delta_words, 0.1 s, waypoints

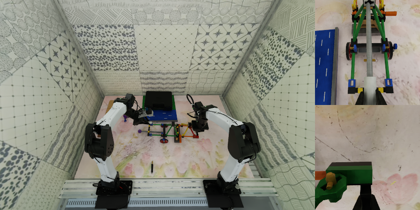R 272 797 426, 1 100 2, 100 0 -5, 10. L -72 708 444, 70 71 -4, -5 -1 -100, 15. Camera 877, -1 77 64, 100 1 0

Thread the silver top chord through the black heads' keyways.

R right 0 tipaway 0 close 10 L right 9 up 4 near 5 tipright 1 close 15
